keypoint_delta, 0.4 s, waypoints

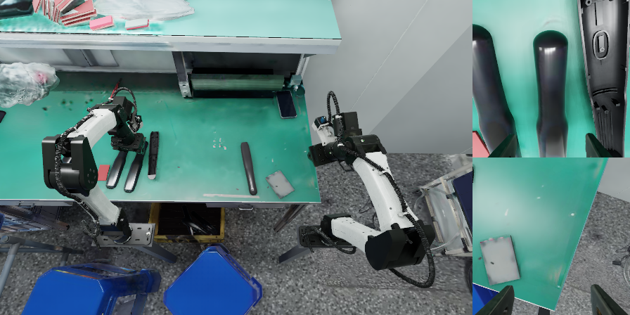R 302 774 414, -13 91 40, 94 -1 33, 64. L -379 890 480, -1 100 0, 99 1 -13, 58. Camera 951, 2 89 45, 100 -2 0

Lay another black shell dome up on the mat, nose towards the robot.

R500500500504500502496500499 L500530497495500500506500499
